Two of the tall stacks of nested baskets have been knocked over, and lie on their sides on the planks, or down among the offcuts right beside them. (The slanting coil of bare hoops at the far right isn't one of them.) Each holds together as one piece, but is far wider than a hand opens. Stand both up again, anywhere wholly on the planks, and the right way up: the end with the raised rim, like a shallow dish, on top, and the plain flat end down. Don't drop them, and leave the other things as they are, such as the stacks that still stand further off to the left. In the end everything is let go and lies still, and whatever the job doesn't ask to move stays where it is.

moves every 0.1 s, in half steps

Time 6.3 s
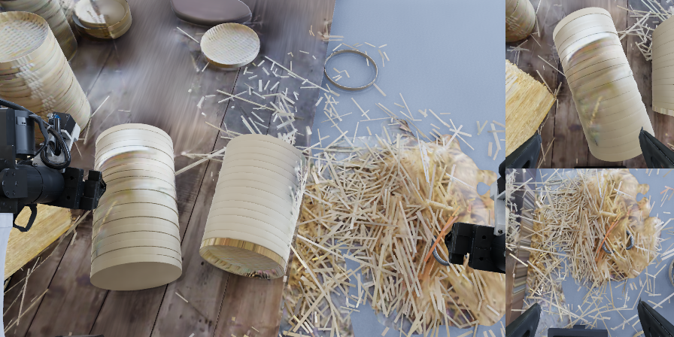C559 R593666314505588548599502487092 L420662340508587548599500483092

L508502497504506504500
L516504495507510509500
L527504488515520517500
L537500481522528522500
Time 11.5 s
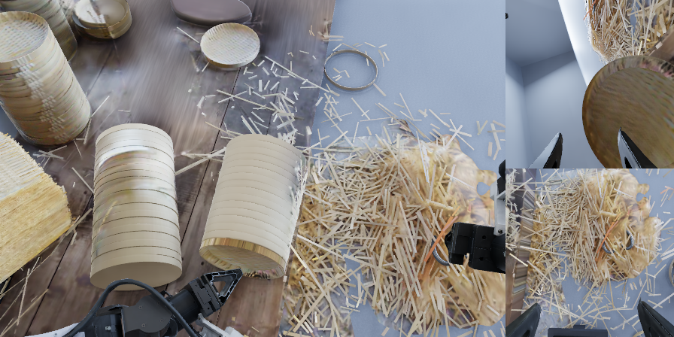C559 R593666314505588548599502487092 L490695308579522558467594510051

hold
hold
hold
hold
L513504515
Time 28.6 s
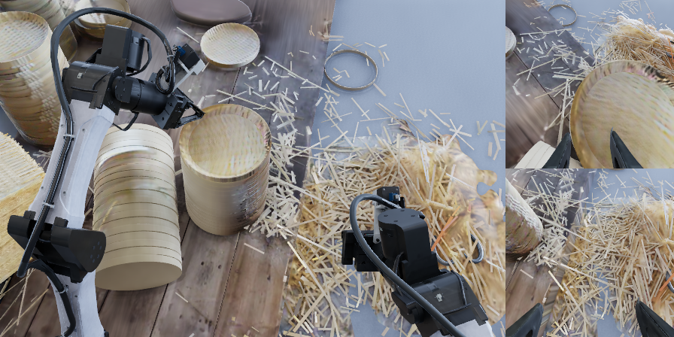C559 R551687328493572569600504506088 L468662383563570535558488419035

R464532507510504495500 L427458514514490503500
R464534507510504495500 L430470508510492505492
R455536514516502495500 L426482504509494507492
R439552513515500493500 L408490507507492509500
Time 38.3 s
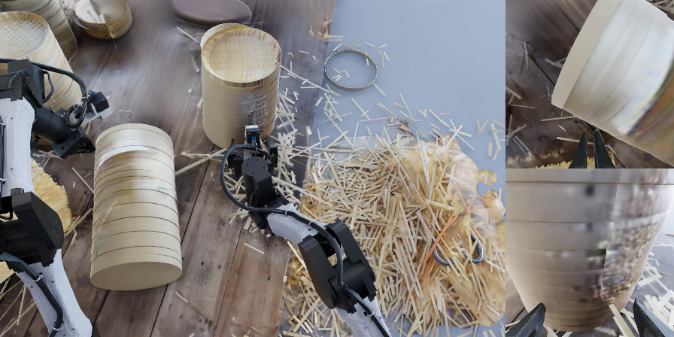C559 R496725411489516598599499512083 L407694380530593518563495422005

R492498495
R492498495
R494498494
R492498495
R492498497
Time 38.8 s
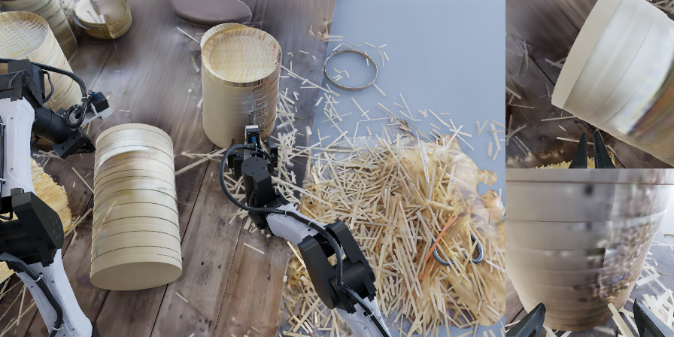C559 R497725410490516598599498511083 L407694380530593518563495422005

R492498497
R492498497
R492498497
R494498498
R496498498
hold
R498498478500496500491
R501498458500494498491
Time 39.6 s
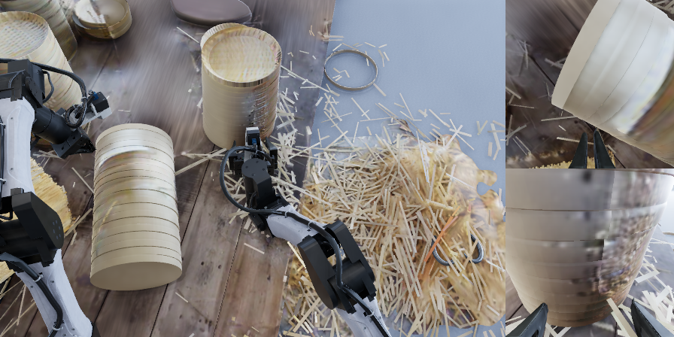C559 R498729409490518598599497511077 L407694380530593518563495422005

R495490432498484498484
R480446421504476502488
R464428423504470502494
R449430420504462504488
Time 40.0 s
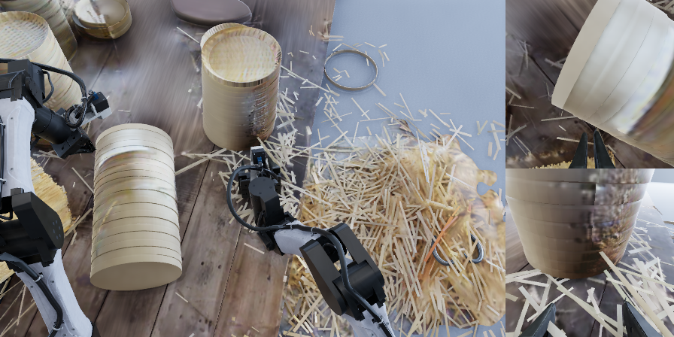C559 R500732397485523596599495516060 L407694380530593518563495422005

R443434416506458504488
R444434424506460506494
R442436422506458506488
R439436417506456506488
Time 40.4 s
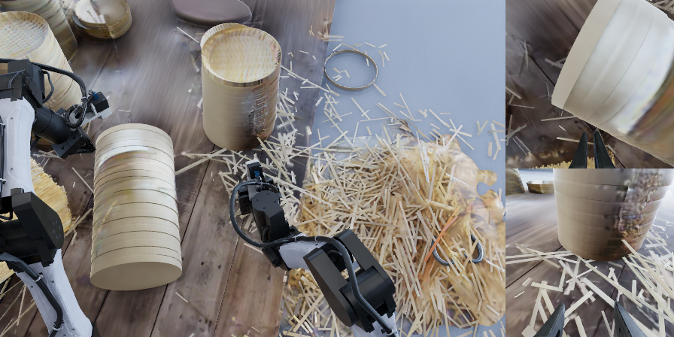C559 R495730385470526592595496532043 L407694380530593518563495422005

R442436422507458507494
R437436419507456507488
R435436415507456507488
R439438421507458507494
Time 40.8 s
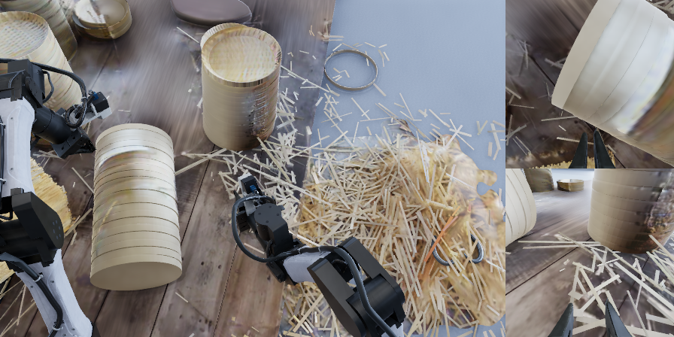C559 R489729373455527585588497547028 L407694380530593518563495422005

R437436417509456509488
R439438413509456509488
R443442418507458507494
R441442414507458507490
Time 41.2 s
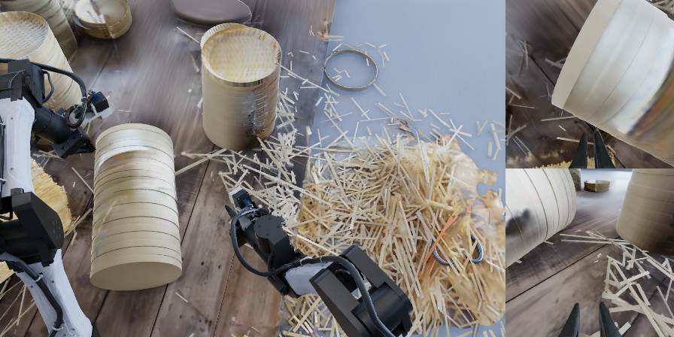C559 R483727362442527577579499561013 L407694380530593518563495422005

R441440410507456509491
R445442416507458509500
R445442414507456509500
R447444414509458507500
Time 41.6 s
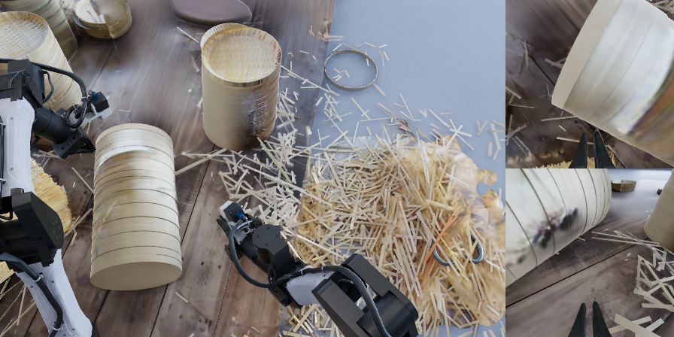C559 R476725352430528566568500573005 L407694380530593518563495422005

R449444416509460507500
R459446435509468509500
R465448445507472509500
R472452448507474507500
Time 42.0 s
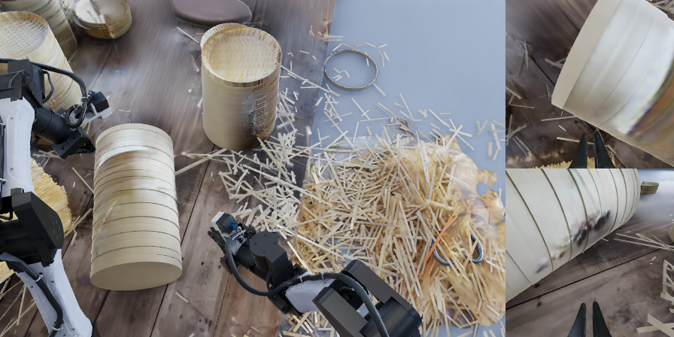C559 R472723344423527557560501580005 L407694380530593518563495422005

R470452446507474507500
R470452450507476507500
R474456454507478507500
R479458458507480507500
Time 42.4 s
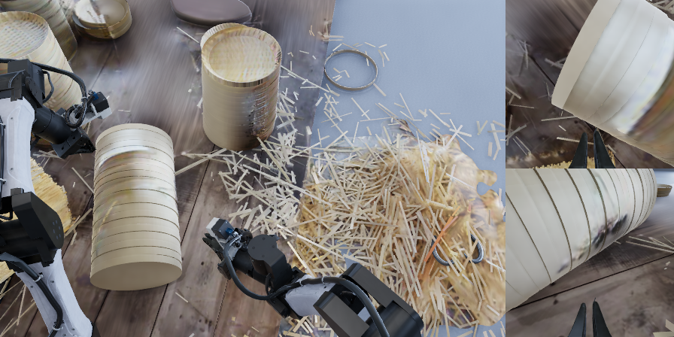C559 R469722340419527552554501584005 L407694380530593518563495422005

R481460459506480506500
R479456460507480507500
R479454460507480507500
R481458463506482506500
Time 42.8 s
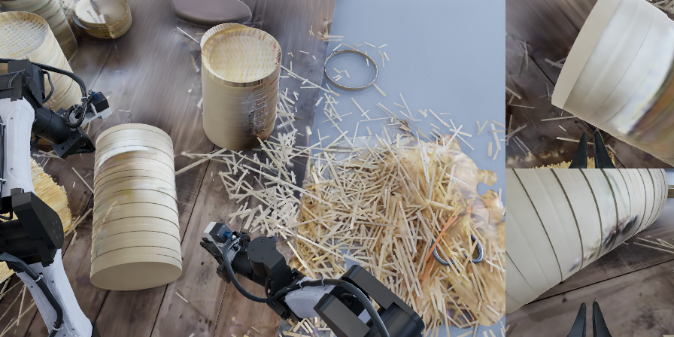C559 R468722337417526548550501586005 L407694380530593518563495422005

R485460469506486506500
R488462475504488506500
R490462477504488506500
R488462477505488508500
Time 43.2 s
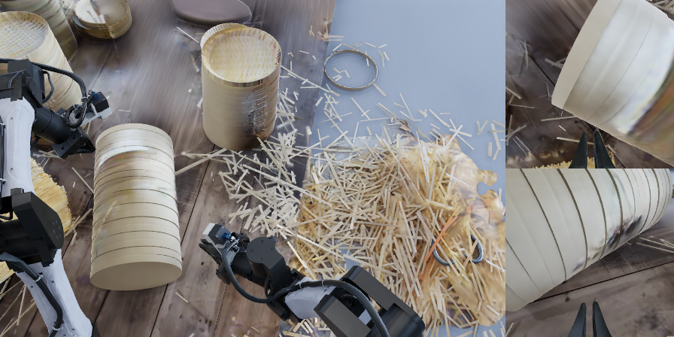C559 R467721336416527547549501587005 L407694380530593518563495422005

R488460477507488507500
R490468481504490506500
R493480489504494504500
R498492494
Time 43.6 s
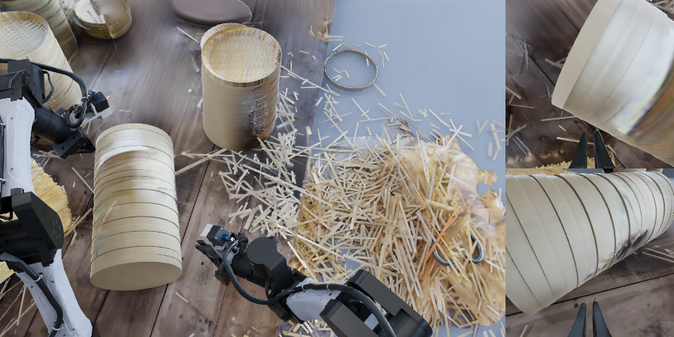C559 R466717334413523544545500589005 L407694380530593518563495422005

hold
hold
hold
hold
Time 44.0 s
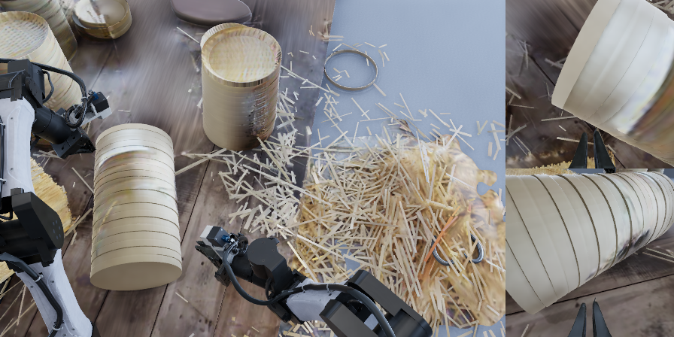C559 R466717333413523544545500589005 L407694380530593518563495422005

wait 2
R500500500 L496518500
R498502496 L492538501
R498502494 L496556496
R500502494 L504560494
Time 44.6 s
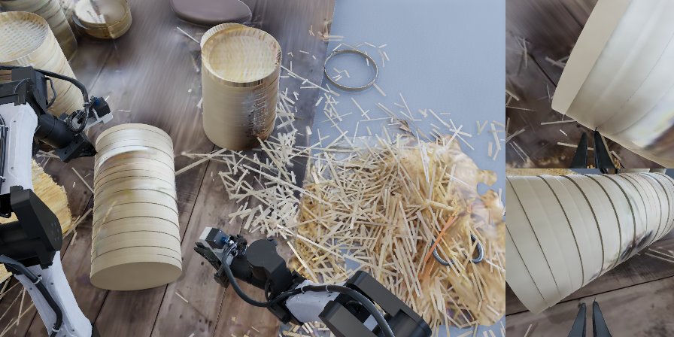C559 R465717332413523543544500590005 L406700381530593519563496423005

R500500496498504500500 L526556500498498494500
R500500500500500500500 L500500500500500500500
R500500500 L500500500500500500500
L502498506
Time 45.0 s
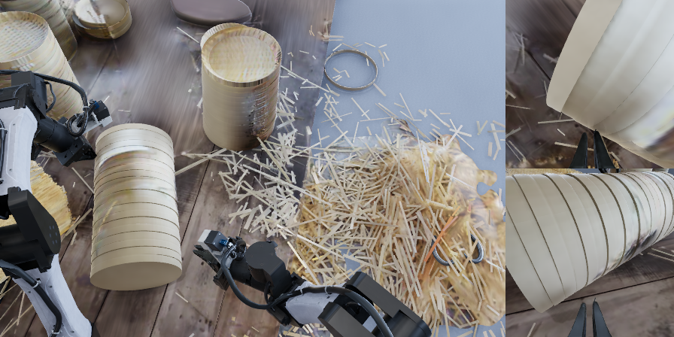C559 R465717331412523542543500590005 L405701380530593521564497423005

R502502504 L501504516
R502504504 L503506508
R502504504 L503506508
R502504504 L503506508
R502504504 L503506508
R502504502 L505506508
R502504502 L503506508
R502504502 L502506506
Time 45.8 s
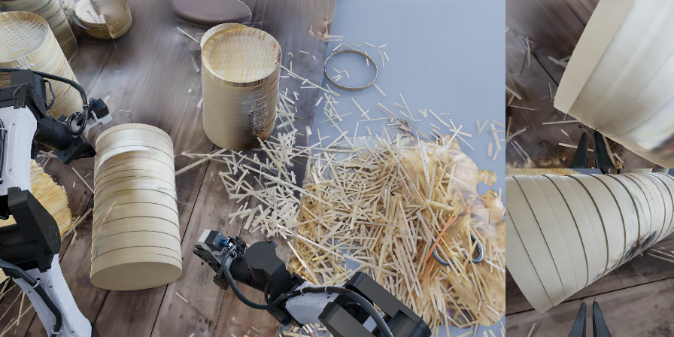C559 R465717331412522542543500590005 L405701381529593522564498423005

L502508504
L502508502
L502506500
hold
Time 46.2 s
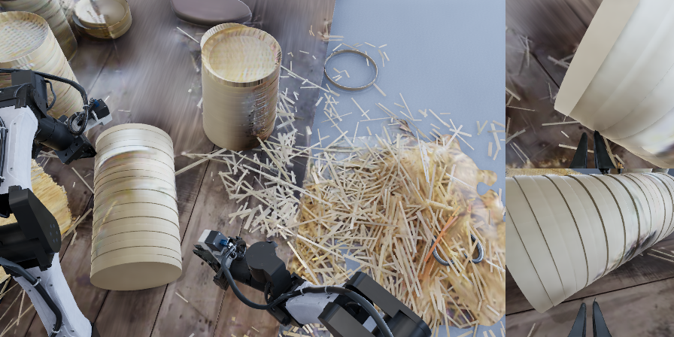C559 R465717331412522542543500590005 L405702382530593522564497423005

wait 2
R494502502 L494506502494500504500
R486502505 L486514505491498509500
R478502506 L478526504487496515500
R473502508 L474538496483496517500
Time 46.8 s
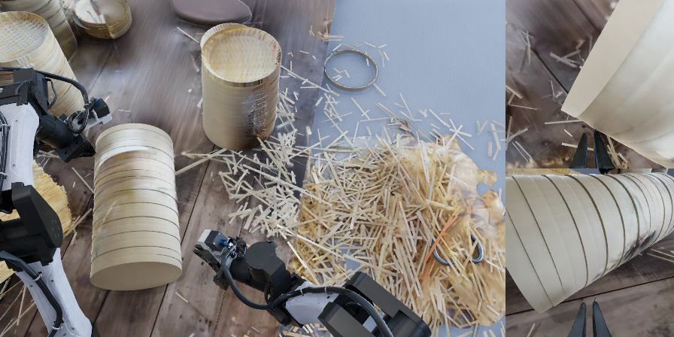C559 R464717331412522543544500590005 L403704383527595519564497424005

R465500509 L481538493483496519500
R461500509 L490534495483494519500
R466500507 L502522498487496513500
R474502502 L510510499491494507500
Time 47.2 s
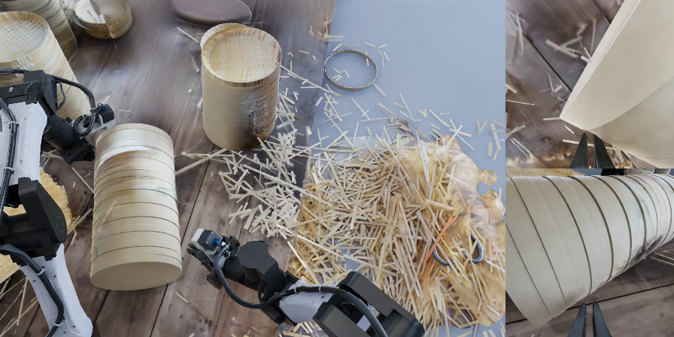C559 R461717332412522543543499590005 L402709383520597513564497424005

R480502498 L522504504494494498500
R481502493498502500500 L535504509493494493500
R483504487498504500500 L551506512493494487500
R484504481 L566508517493494483500
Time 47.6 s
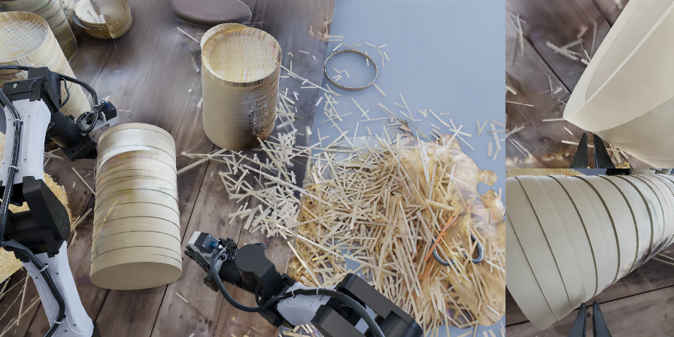C559 R460717330413522543544499590005 L404708385520597512566496425005

R488504477496506500500 L584512517492492477500
R492504473496508500500 L596516516490492471500
R492500471496508500500 L603520512487492467500
R490492473498508502500 L605522508487494465500
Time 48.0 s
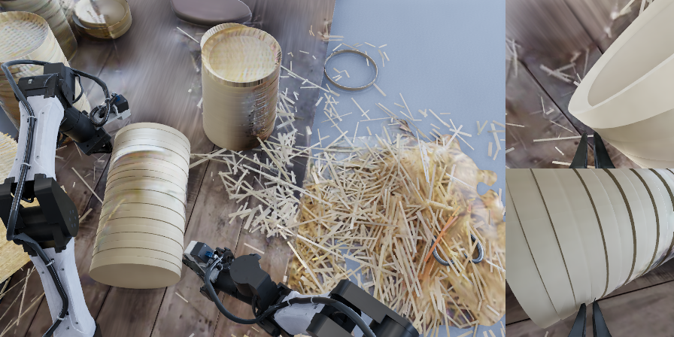C559 R459719326414525545546499589005 L412708388527596513567491427004

R488484473500508504500 L607522503485494465500
R486480471500508504500 L610522497485494465500
R481480469500508504500 L614524495485494465500
R481478469500508504500 L613528487483494463500
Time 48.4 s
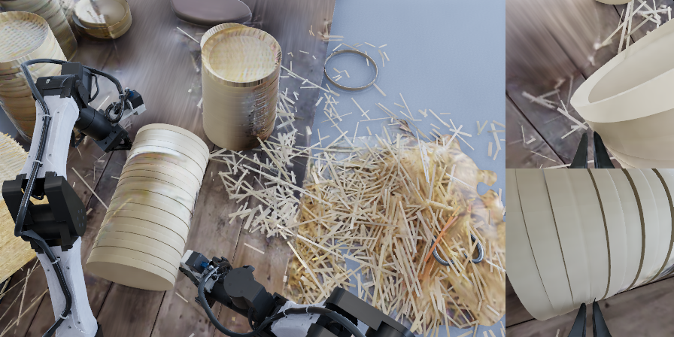C559 R457720322416525548549498587005 L425709391539591514567482428004

R480478472500508506500 L610528473479494464500
R480478474498508506500 L608522465479494466500
R480480476498508506500 L605512461479494468500
R480480478498508506500 L601494462483494467500
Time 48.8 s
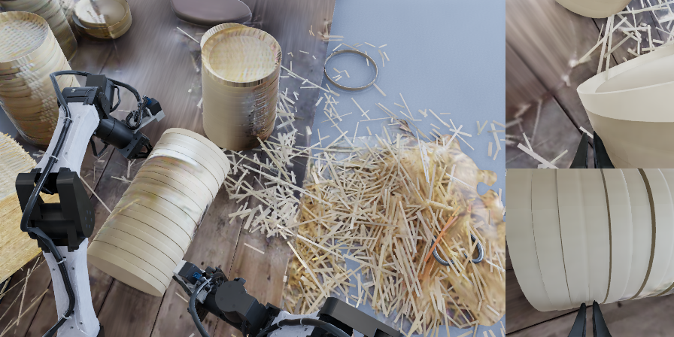C559 R454720317417525550552498586005 L438717390551586508565467432004

R480478480500508504500 L595480462487492467500
R478478480500508504500 L591474459489492467500
R476478482500510506500 L589470455489492467500
R474476482498510506500 L588468449487494467500
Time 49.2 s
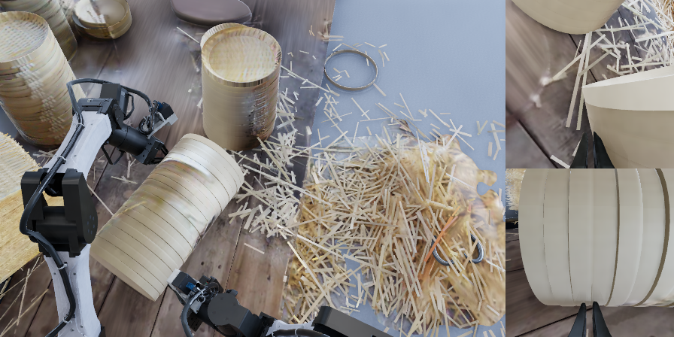C559 R453720313419525552553498584005 L447717388560579509563459434004

R471474486498510506500 L586466445487494469500
R469470488500510506500 L582466443487494469500
R472466498501508508500 L562466451488494475500
R472466502501508508500 L554466451486496477500
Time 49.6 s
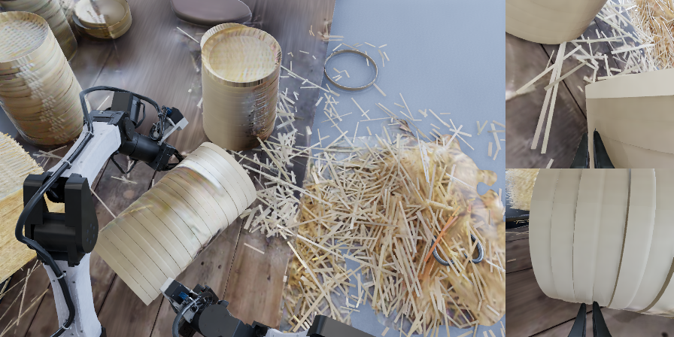C559 R450720309420527554555497583005 L457716383569571509560450437004

R472466504501508508500 L548468454486496479500
R472466504501508508500 L546468454488498481500
R474466504501508508500 L547468456489498483500
R477468508501508508500 L537472461491500485500
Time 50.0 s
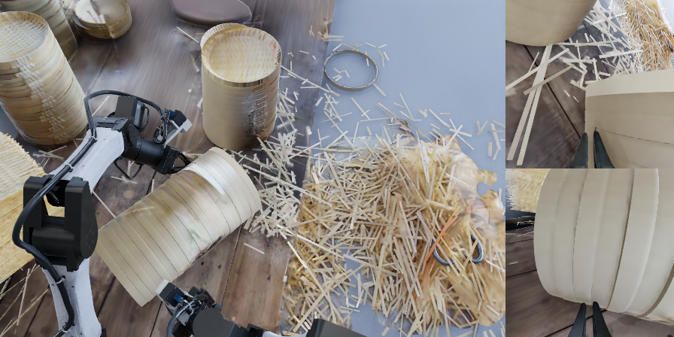C559 R448719308421527555556497583005 L461715381573568509558446439004

R479468510501508508500 L533472463491500487500
R479468510501506508500 L531472461493500487500
R477468508501506508500 L533472461493500487500
R477466508501506508500 L535470459491500487500
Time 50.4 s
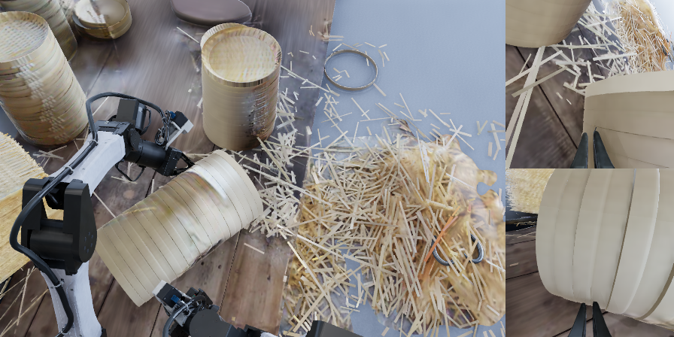C559 R447719308421527556557497582005 L463714380576565510556443440004

R477466508501506508500 L531472459491502489500
R481468510501506510500 L525474464491502491500
R483468511503506510500 L522476468493502493500
R485470511503506508500 L518478470495502492500
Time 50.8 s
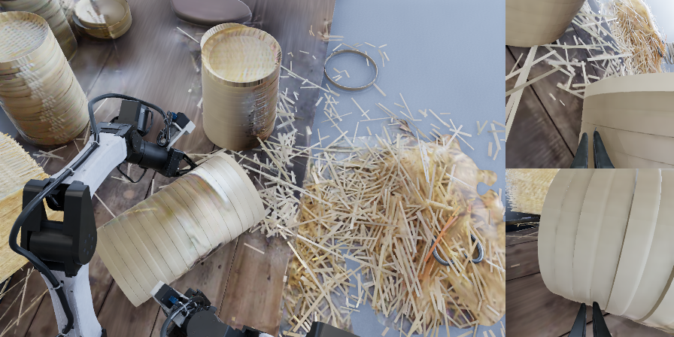C559 R447718308422527556557497582005 L465714379577564509556442441004

R485470511503506508500 L518478470495502492500
R483470511503506508500 L518478470495502492500
R487474511501506508500 L518478472496502494500
R493484509500504506500 L514480477496502494500
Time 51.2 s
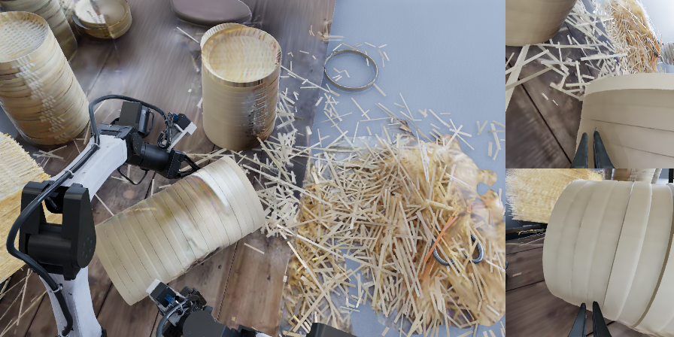C559 R445715308421524557558498581005 L467712376578562508554440441004

R498496506 L507488485
R500502504 L501494492
R500504502
R500504502
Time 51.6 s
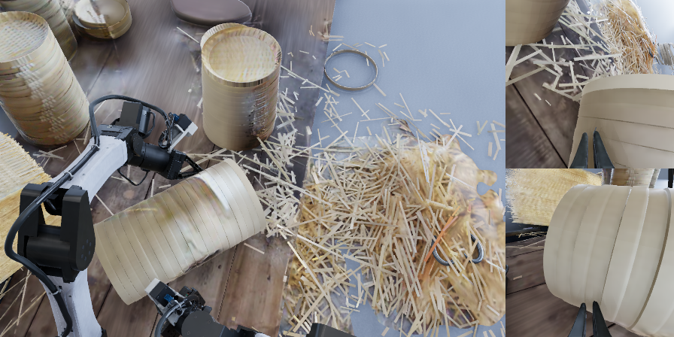C559 R444714308422523558559499581005 L467711375579561507553439441004

R500504502
R500504500
R500504500
R500504500
R500504500
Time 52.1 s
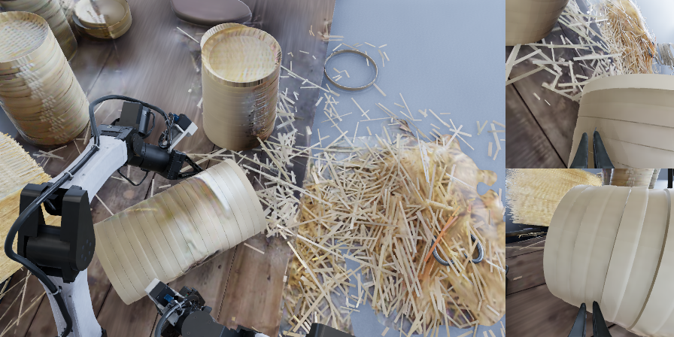C559 R444714308422523558559499581005 L467711375579561507553438441004

R500504500
hold
R515502483 L485492517500498502507
R527500464498498500500 L475482534500496502507
R555492461495498508506 L451466542507488507517
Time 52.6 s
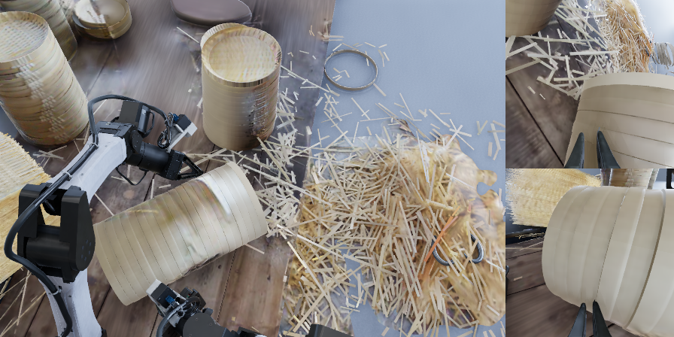C559 R446715307422522559560500580006 L467708374579561505553436444014

R577478462491496517506 L430462552513480511514
R579460460490490523500 L413468547511476515506
R576456478488490525505 L405454536514474519513
R574462492486490525505 L406444524518472521513
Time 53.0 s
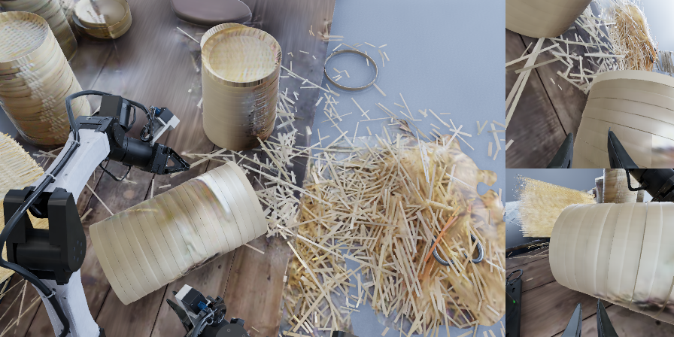C559 R457708305420513559560510579014 L457704376576564512560438450033

R575468506484492525500 L405442516518472523507
R573468512484492527500 L402452504514472523514
R569466512484492527500 L400470498506472524513
R567470515484492527500 L399480496504472524506
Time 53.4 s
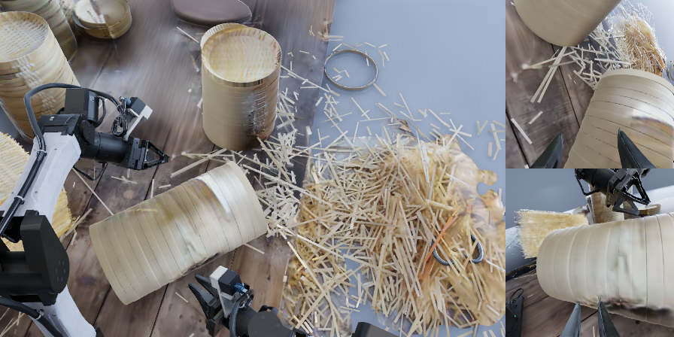C559 R468702311421503561560524576015 L445693374569568525570446454049

R566470517484492527509 L400478498506472524500
R564470519482492526509 L399472496508472523500
R564472519484492525500 L399468496508472521500
R564466521484490529505 L424484502505478518500
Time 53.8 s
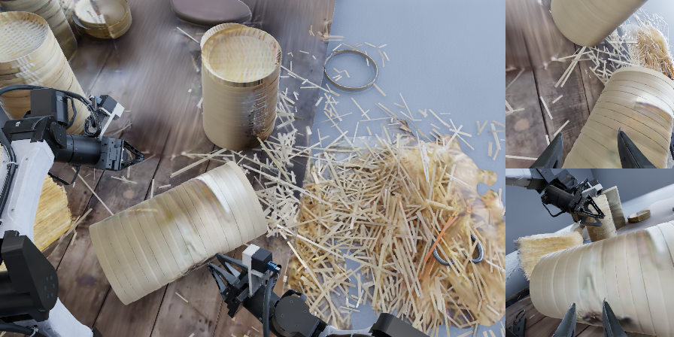C559 R479696320424494565558539572025 L434686371561571535578452461050

R564472523484490527505 L449500510503486514500
R560476521484490525500 L467510513501490512500
R558474519484488527505 L469514515501492510500
R558474519484486527505 L471512514501492510500
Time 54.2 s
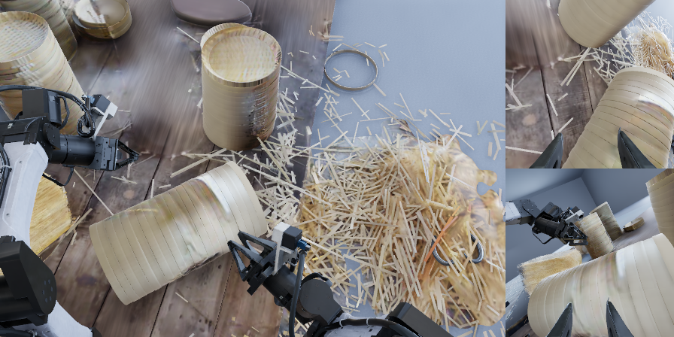C559 R489690329428485568553552567031 L432686370559572536580454462050

R558478519482486528500 L471512514501492510500
R556480522480482528505 L475510514501494508500
R554480524480480528505 L483508509500496506500
R548480522482478526500 L491506509
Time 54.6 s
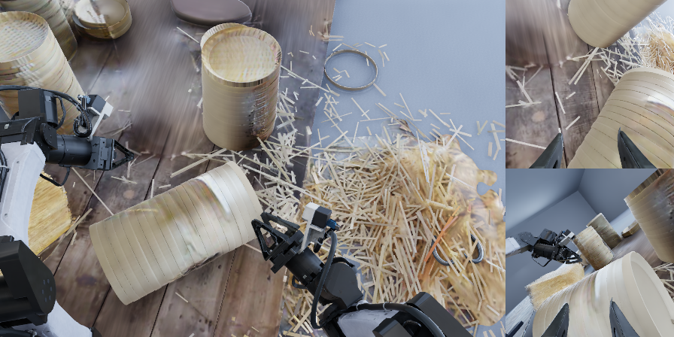C559 R501687338431480570544566562037 L429686371555574538583457464050

R540484527478474528505 L496504506
R537488533474472528505 L498504506
R524502522478472520500 L500502504
R518510519474468520505 L500502504
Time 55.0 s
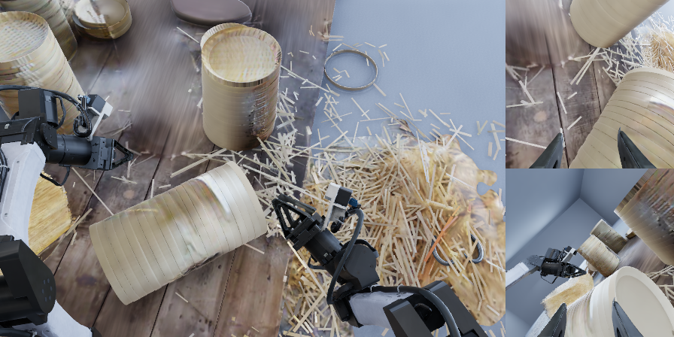C559 R509684346431476569530577556043 L428687372555575538583457465050

R516516521470464521505 L500500504
R516520527466460521506
R510524521464458521500 L500496504
R497532510461454517500 L500496502
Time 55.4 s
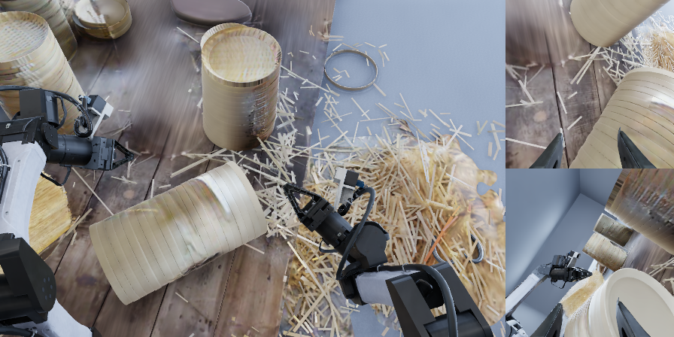C559 R513686354427477565515587548049 L428688372555575538583457465050

R490536505461452515500 L500494502
R484540497463454511500 L500496502
R481542491464458507500 L500496502
R481540487468462505500
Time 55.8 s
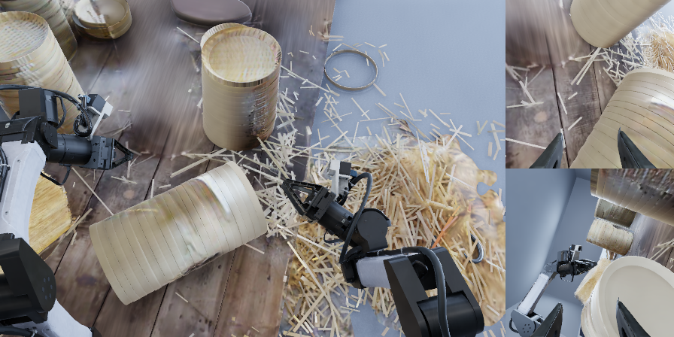C559 R512691357418480554499595532049 L428687372555575538583457465050

R483534485474468502500
R487532485478472502500
R487530485480476500500
R489530487480478500500
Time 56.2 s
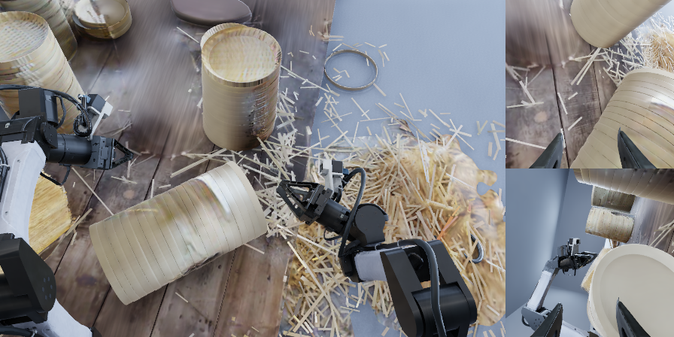C559 R510694357414483548493597522049 L428687372555575538583457465050

R491528487482478499500
R493526487484480499500
R495522486488484497500
R497516484492488497500
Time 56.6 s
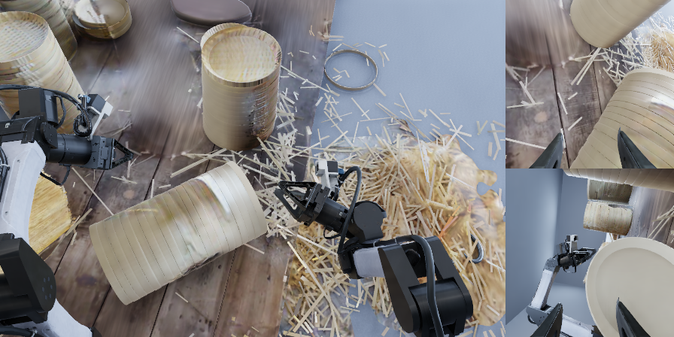C559 R509696357412485544491598515049 L428687372555575538583457465050

R499512486496490496500
R499510486498490496500
R499510486498492496500
R499510488498492496500
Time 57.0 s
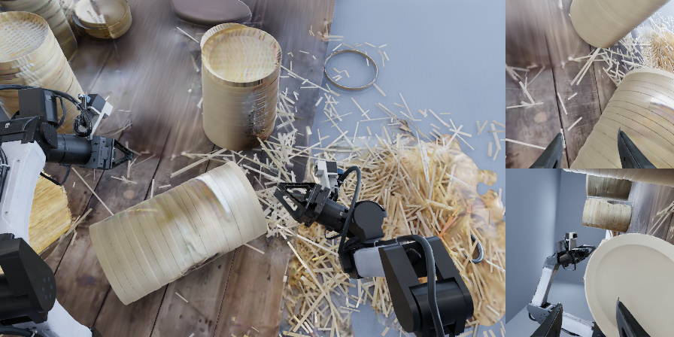C559 R509697356410486542491599514049 L428687372555574538583457464050

R499508492
R500504494
R502502496
R500502498
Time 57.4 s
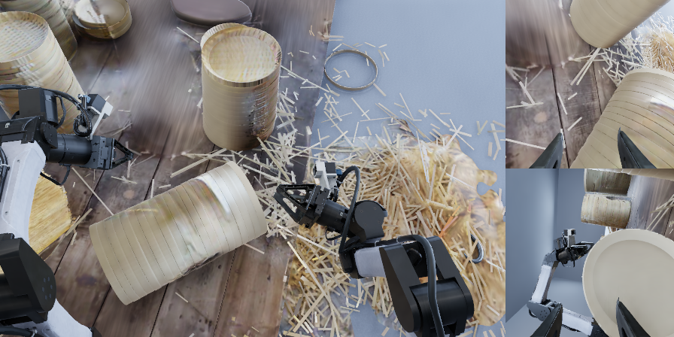C559 R508698355409487540491599513049 L428687372555574538583457464050

hold
hold
R480500504500504500500
R458500505498504502500
R443496509
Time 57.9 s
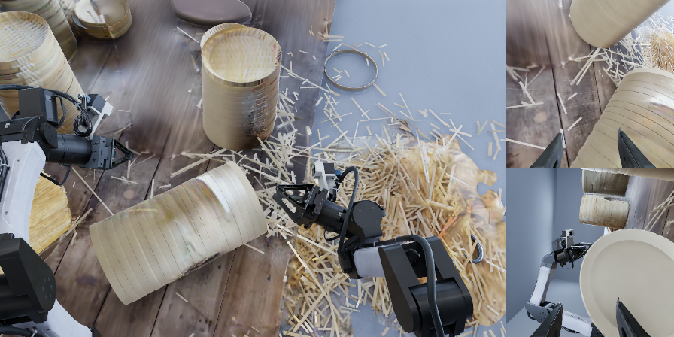C559 R507698356409488541492599512049 L428687372555574538583457464050

R433490509
R449490512502504504500
R459490515502506504500
R461492515502506504500
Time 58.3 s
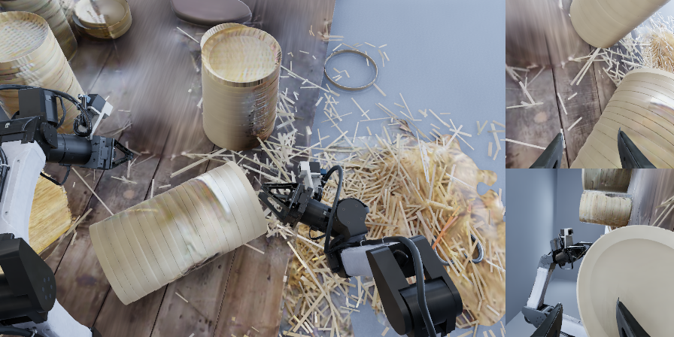C559 R499698356409487540491599512049 L428687372555574538583457464050

R459492513
R461492509
R471492508
R473492508
